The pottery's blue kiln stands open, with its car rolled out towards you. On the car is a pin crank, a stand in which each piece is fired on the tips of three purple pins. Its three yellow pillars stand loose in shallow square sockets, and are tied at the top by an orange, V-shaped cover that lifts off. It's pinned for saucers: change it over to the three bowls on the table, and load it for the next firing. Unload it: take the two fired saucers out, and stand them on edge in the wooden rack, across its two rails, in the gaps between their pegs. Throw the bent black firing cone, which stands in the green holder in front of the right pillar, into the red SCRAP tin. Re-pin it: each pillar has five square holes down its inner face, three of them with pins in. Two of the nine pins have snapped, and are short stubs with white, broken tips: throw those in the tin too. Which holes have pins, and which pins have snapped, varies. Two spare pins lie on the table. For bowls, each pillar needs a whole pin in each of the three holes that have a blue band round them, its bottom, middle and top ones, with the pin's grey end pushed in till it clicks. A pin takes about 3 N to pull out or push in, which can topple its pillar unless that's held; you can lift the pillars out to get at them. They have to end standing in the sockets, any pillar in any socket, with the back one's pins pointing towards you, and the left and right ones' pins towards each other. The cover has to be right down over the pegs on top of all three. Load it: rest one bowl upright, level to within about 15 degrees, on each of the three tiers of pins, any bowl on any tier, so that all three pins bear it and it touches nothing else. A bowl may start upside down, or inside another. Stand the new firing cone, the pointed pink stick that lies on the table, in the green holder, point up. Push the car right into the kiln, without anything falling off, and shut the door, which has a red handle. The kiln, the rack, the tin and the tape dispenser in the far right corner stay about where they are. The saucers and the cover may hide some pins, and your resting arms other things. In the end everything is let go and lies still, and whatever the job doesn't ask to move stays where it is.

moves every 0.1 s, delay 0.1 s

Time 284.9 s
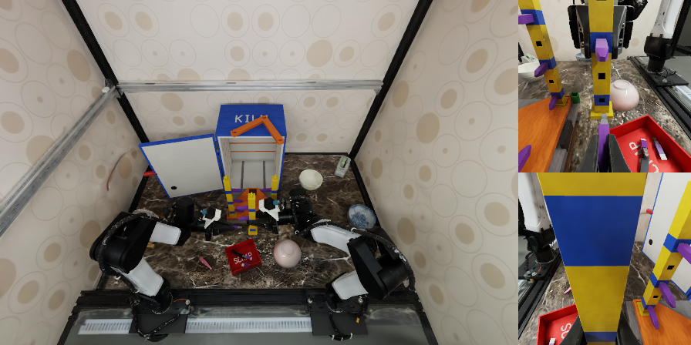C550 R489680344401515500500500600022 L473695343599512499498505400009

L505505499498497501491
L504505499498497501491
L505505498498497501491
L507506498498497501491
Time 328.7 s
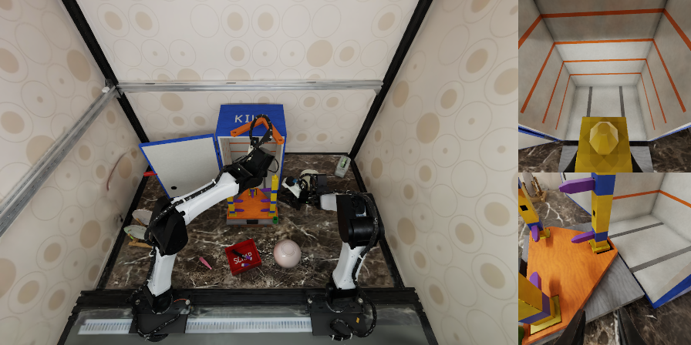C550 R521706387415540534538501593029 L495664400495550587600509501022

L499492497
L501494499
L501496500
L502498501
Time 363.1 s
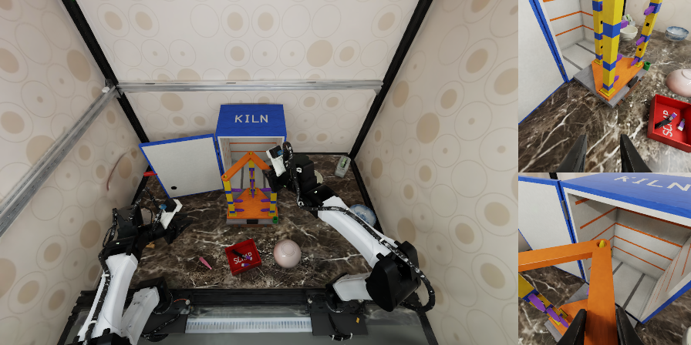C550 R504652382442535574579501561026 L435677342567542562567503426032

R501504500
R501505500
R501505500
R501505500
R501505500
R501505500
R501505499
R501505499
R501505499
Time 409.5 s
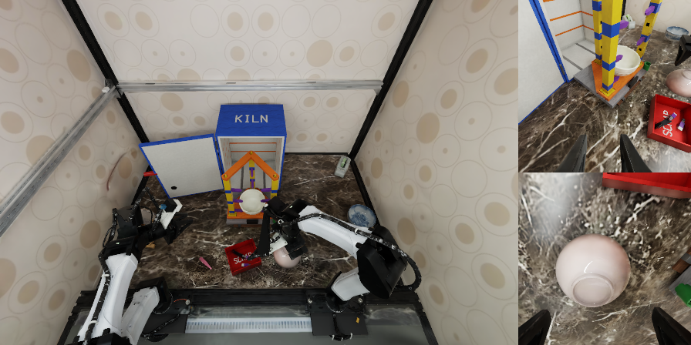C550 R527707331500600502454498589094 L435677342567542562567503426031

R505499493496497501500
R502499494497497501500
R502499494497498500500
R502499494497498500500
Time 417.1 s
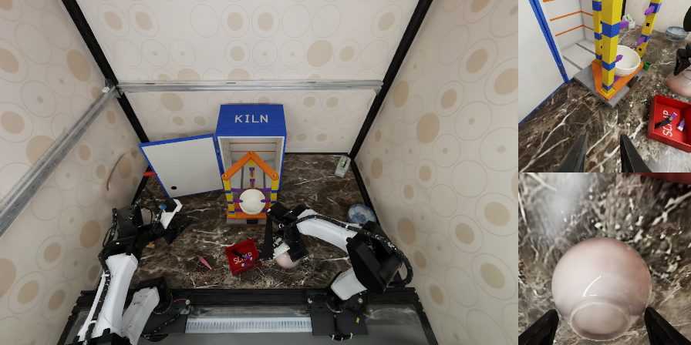C550 R529717330501600497451503587079 L435677342567542562567503426031

R499492501501500501506
R499492501
R499492501501500501506
R499493501
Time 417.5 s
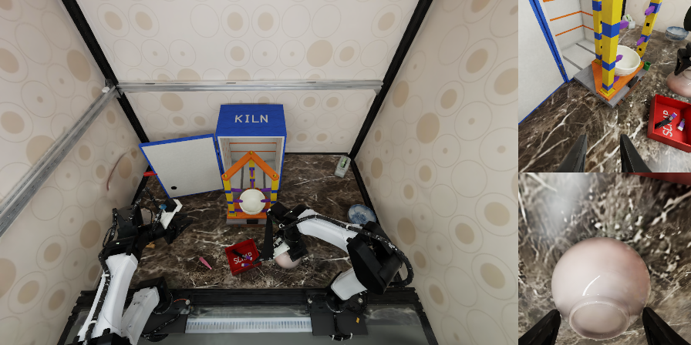C550 R529716330500600497451503587075 L435677342567542562567503426031

R499493501501500501506
R499494501
R499494501501500501506
R499494501501500500506
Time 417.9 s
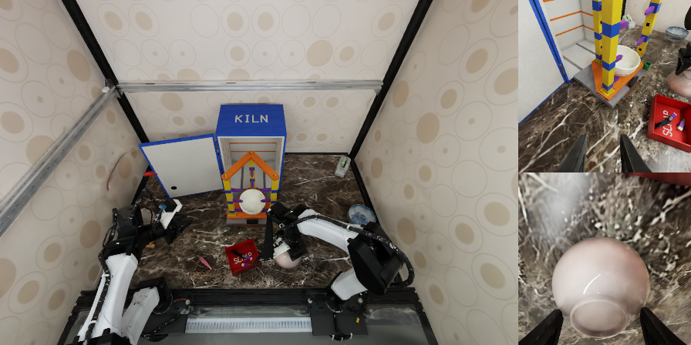C550 R529716330500600497451503587072 L435677342567542562567503426031

R499494501
R499495501501500500506
R499495501
R499495501501500500506
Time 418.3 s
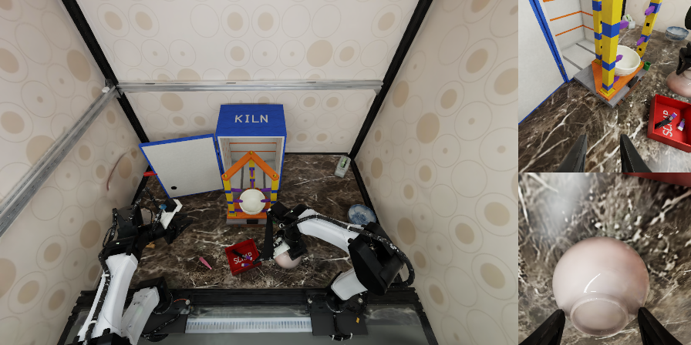C550 R529716330500600497451502587067 L435677342567542562567503426031

R499496501
R499496501501500500506
R499496501
R499497501501500500506
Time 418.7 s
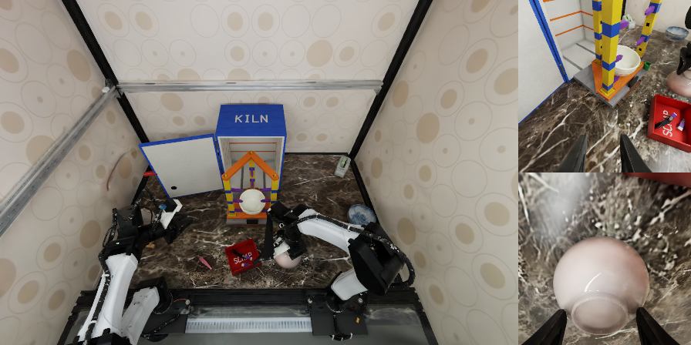C550 R529715330500600497451503587064 L435677342567542562567503426031

R499497501
R499497502501500500506
R499497502
R499498502
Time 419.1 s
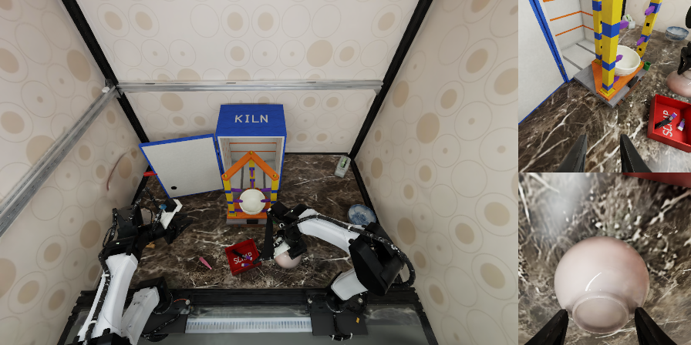C550 R529715330500600497451502587061 L435677342567542562567503426031

R499498502501500500506
R499498502
R499498501
R499498501501500500506
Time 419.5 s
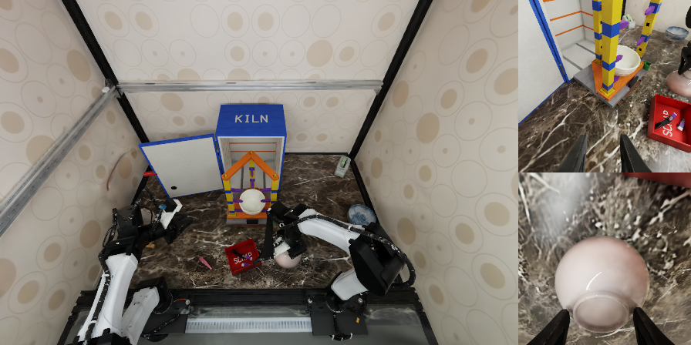C550 R529715330500600497451502587059 L435677342567542562567503426031

R499498502
R499501501501500500490
R499504501501500500486
R499504501501500500486
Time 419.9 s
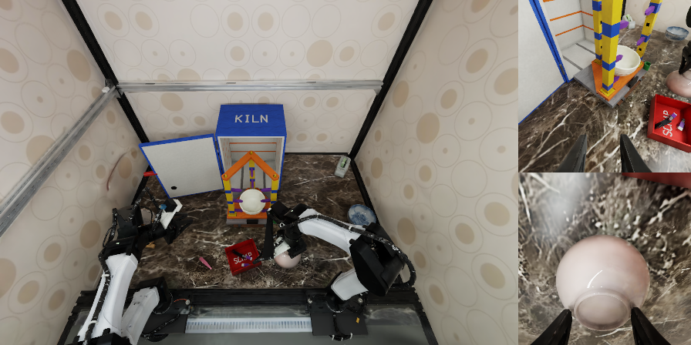C550 R529715330500600497451502587054 L435677342567542562567503426031

R499505501501500500486
R499505501501500500493
R499505501501500500493
R499505501501500500493
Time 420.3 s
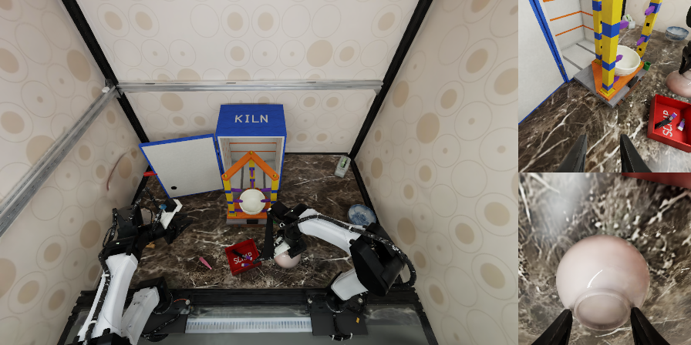C550 R529715330500600497451502587054 L435677342567542562567503426031

R499505501
R499504501
R499504501
R499504501
R499504501
R499504501
R499503501
R499502501
R499502501
R499501502
R499500502
R499499501
R499498501
R499496501
R499494501
R499492501
R499490502
R499488502
R499486502
R499487502
R498488502
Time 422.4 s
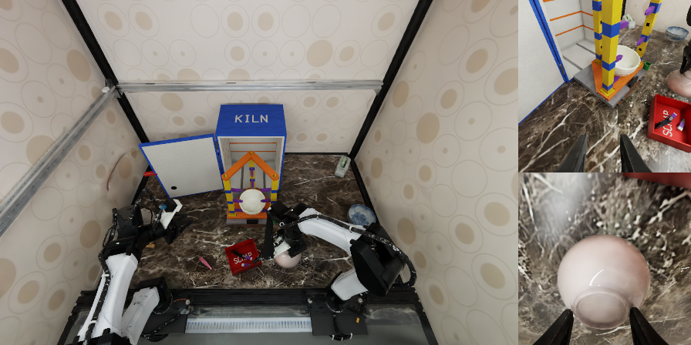C550 R529714329500600497451503587052 L435677342567542562567503426031

R498490502
R498489502501500501490
R498489503
R498490503
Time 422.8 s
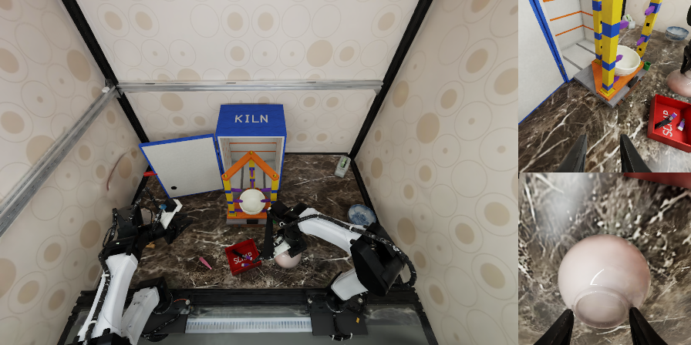C550 R529714329500600496451503587051 L435677342567542562567503426031

R498490503
R498490502
R498490503
R498490503
R498490503
R498490503
R498490503
R498492502
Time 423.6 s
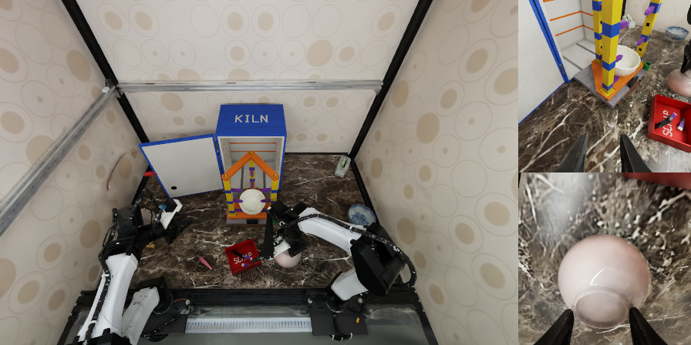C550 R529713330500600497451503587051 L435677342567542562567503426031

R499495501
R500497499
R500498500
R500498500
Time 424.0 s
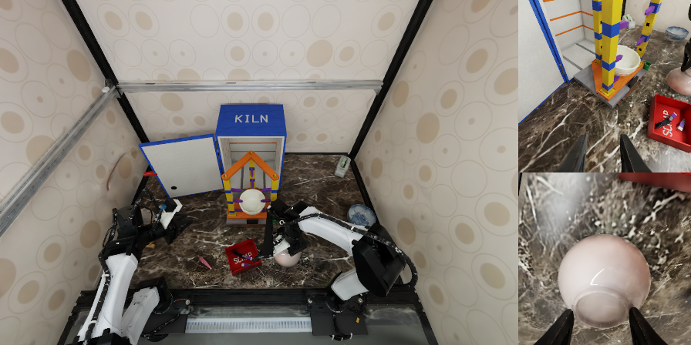C550 R529711330500600497451503587051 L435677342567542562567503426031

R499498500
R499498500
R499498500
R499498500
R499498501
R499498501
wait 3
R500492500503500501490 L514499493503505496500
R500486500505500503490 L528498487506511493500
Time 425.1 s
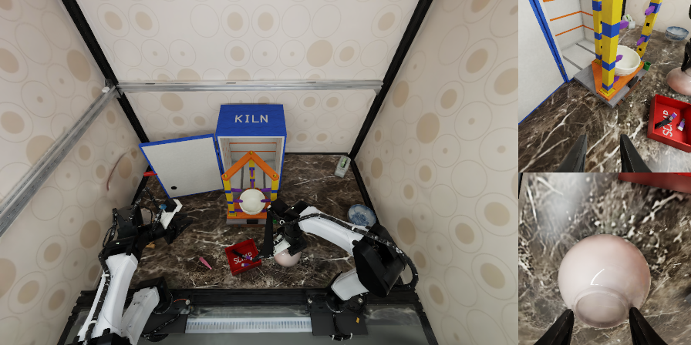C550 R529711330500600497451502587051 L435677342567542562567503426031

R500486500505500503490 L528499487505511493500
R499486502507499503490 L532495486506513491500
R499487502508498504490 L535492486507514489500
R499491502507498503490 L530495488505513490500
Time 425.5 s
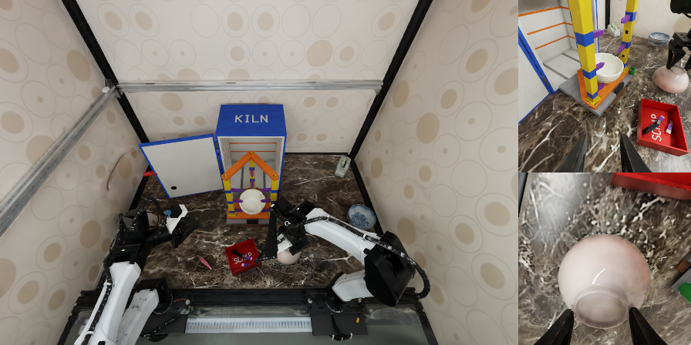C550 R529707330495600502451496587051 L442677339574536557560504420031

R498491503511496505490 L531493487506514489500
R498493503513495506490 L534490487507515488500
R498497503511495504490 L528493488506512490500
R497496506514495506490 L529490487506514489500
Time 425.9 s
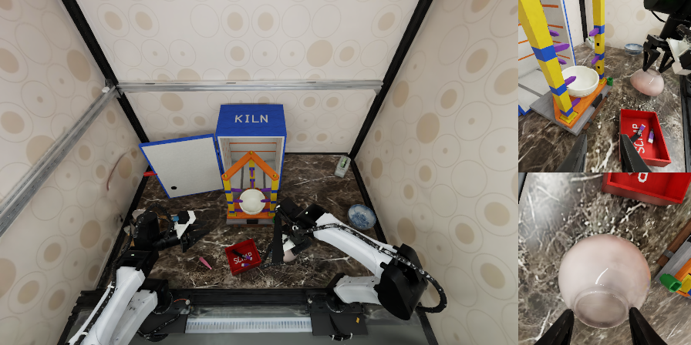C550 R528702330488599511450485585051 L452678334585526546547503412031

R495497508516494508490 L530487488506514488500
R495499507514495506490 L525490490505512490500
R493496509515494507490 L524491489504513490500
R490495511515495507490 L522488491505512490500
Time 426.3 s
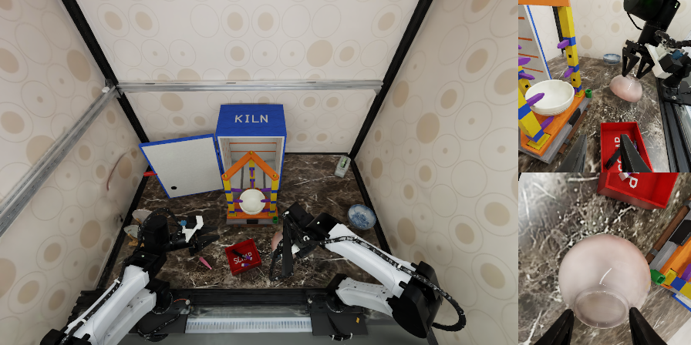C550 R528699330480595522448470580051 L461678329594516531531501405031

R491497511515495508490 L524490489505513490500
R492497510512496506490 L517491490505509492500
R492499511509498504490 L513489492506507492500
R493501511506499502490 L511487493506506493500
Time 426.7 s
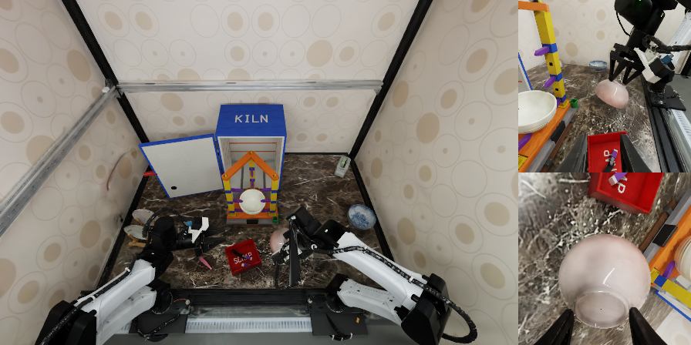C550 R528697330473591530446459574051 L467678327597510521521499402031

R493502510505500501490 L512490493505507494500
R494503509505500501490 L511495493503506495500
R494503508504500501490 L510496493503506495500
R494503508504500501490 L509494492503505495500
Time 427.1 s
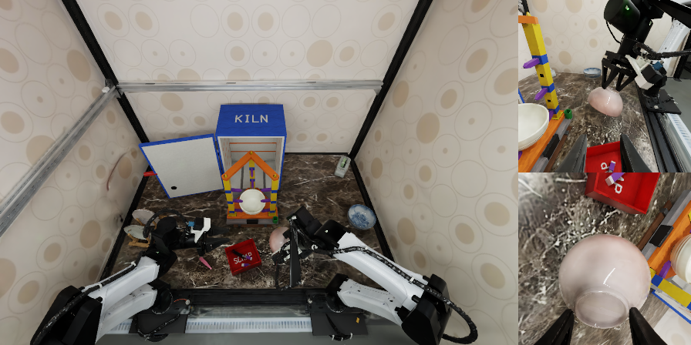C550 R527697331472591531446458573051 L471677326599505515515501401031

R494503508504500501490 L509494493503505495500
R494503508504500501490 L508494493503505495500
R494503508504500501490 L505497495502503497500
R495503508504500501490 L502497496502502498500
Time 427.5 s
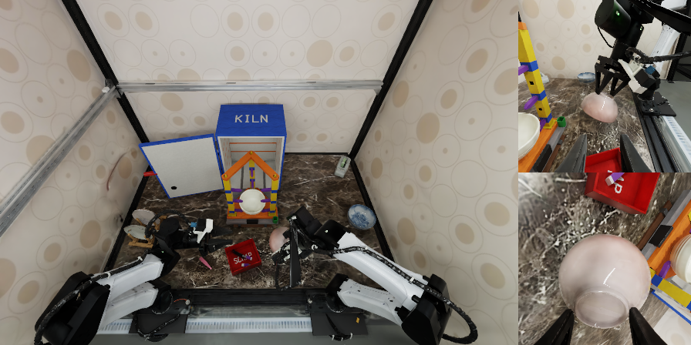C550 R527697331472591531446458573051 L473676325599501510510502401031

R494503508504500501490 L501497496
R495503507504501501490 L501498496
R495502507503501501490 L501498497
R496502506503501501490 L500499497
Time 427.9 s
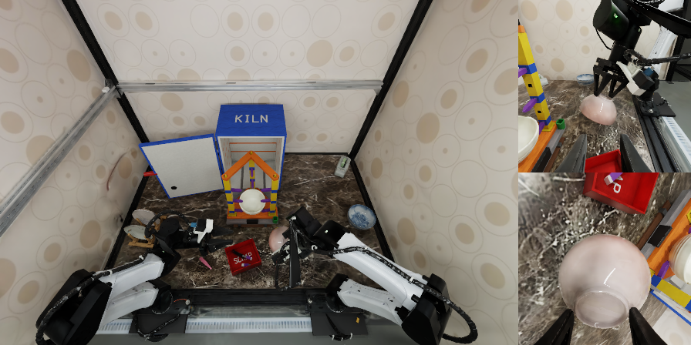C550 R527697331472590532445457572051 L474676325600500509509503400031

R496502507503501501490 L500499497
R496502507503501501490 L500499497
R496502507503501501490 L500499497
R496502506503501501490 L500499497
R496502506 L500499498
R496502505 L501500498
R497501505 L501500498
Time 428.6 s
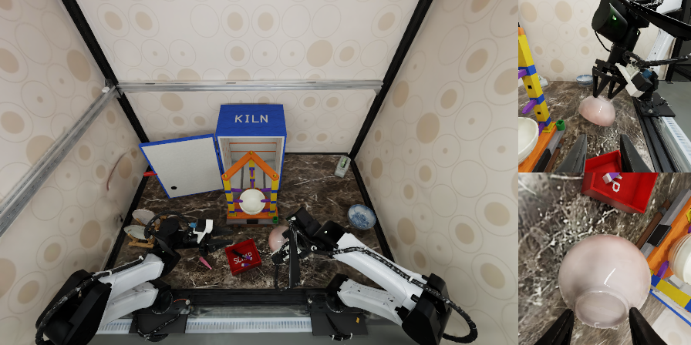C550 R527697332472590533446456572051 L474675325600500509509504400031

R497501504 L501500498
R497501504
R497501504
R497501504
R497501504
R497501504
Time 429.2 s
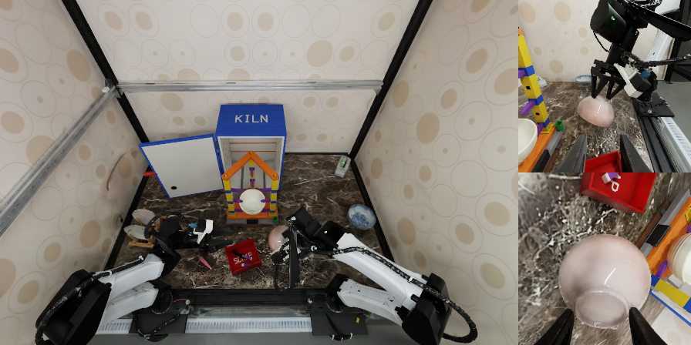C550 R526697332472590534446456571051 L474675324600500508508504400031

R498501503
R498501502
hold
hold
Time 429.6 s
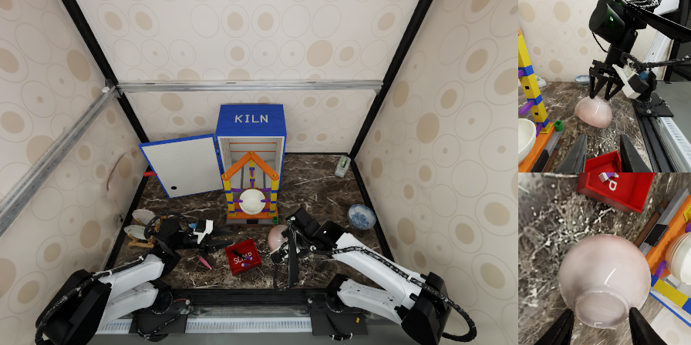C550 R526697333471589535446455571051 L474675324600500508508504400031

hold
hold
R496494502504496505490
R493488503508491510490
R489482505513487515490
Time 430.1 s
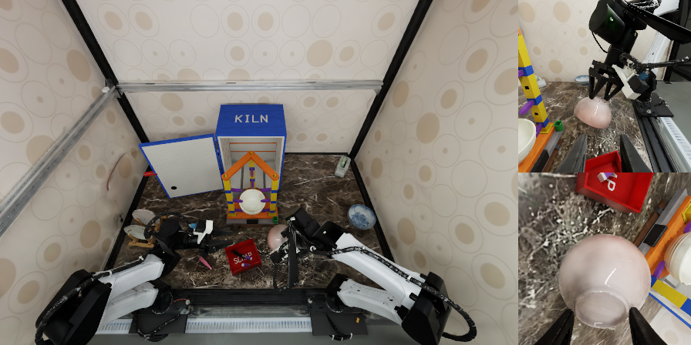C550 R525697333470588536446453570051 L474675324600499508508504400031

R485476506515484517490
R482474507516482518490
R480473507517481518490
R479473506517481519490
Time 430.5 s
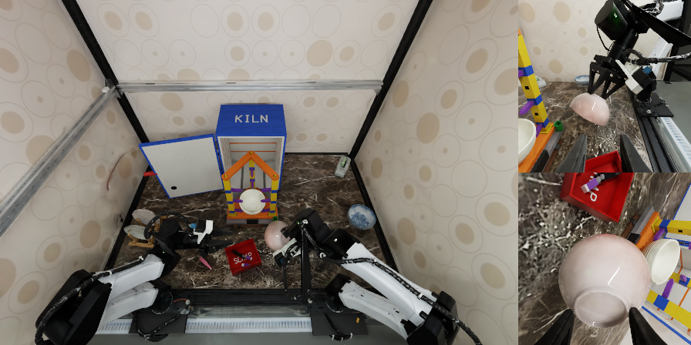C550 R523693335453578542446437557051 L474675324600499508508504400031

R478472506517480520490
R477472505517479522490
R477471505517479523490
R475470503517478524490
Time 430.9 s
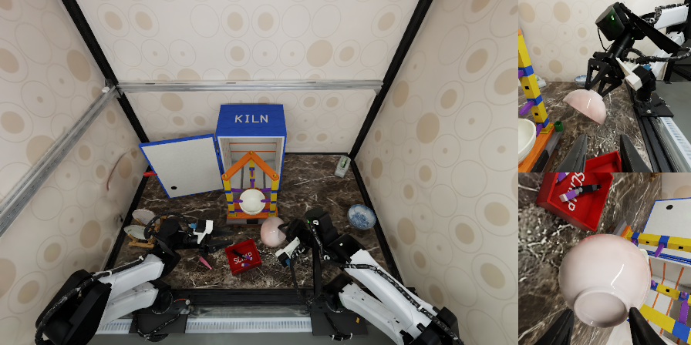C550 R520690337438566543450425543051 L474675324600499508508504400031

R475468502517478525490
R475467501517478525490
R476466500518478526490
R478468499516480524490
